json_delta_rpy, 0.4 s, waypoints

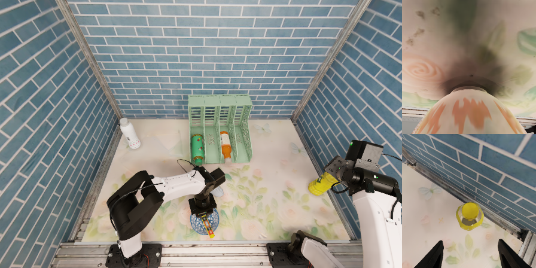R 221 -465 251, 42 -58 -70, -81 -59 0, 64. L 132 41 35, -30 -7 -95, 26 -97 -1, 22. Camera -53 61 800, 64 -1 -77, -1 -100 1

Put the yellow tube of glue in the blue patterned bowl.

{"right": {"position": {"x": -0.2, "y": 0.1, "z": 0.1}, "rotation": {"roll": 0.0, "pitch": 0.0, "yaw": -0.1}, "grip": 0.72}, "left": {"position": {"x": -4.1, "y": -4.6, "z": -0.8}, "rotation": {"roll": -1.3, "pitch": 0.4, "yaw": 0.0}, "grip": 0.39}}
